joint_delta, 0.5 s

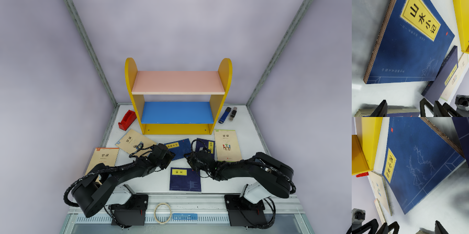R joints 54 90 25 28 4 94, 232 -13 58, 54 60 -60, -40 -44 -80, 50. L joints -40 75 25 4 6 -86, 234 85 65, 46 -51 -73, 50 -53 69, 49. Camera -126 65 894, 64 -1 -77, 0 -100 1

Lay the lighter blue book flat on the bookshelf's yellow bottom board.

R500500500500500500499 L446523530458461466501
